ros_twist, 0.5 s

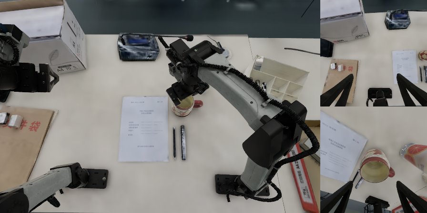R 315 -82 135, -1 0 -100, 54 -84 0, 93. L 273 352 322, 48 1 -88, 0 -100 -1, 94. Camera 54 2 728, 34 2 -94, 4 -100 0

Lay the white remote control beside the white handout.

right_twist: {linear: {x: 0.001, y: -0.117, z: 0.069}, angular: {x: -0.05, y: -0.29, z: -0.22}}
right_gripper: {position: 0.094}
left_twist: {linear: {x: 0.000, y: 0.000, z: 0.000}, angular: {x: 0.00, y: 0.00, z: 0.00}}
left_gripper: {position: 0.094}
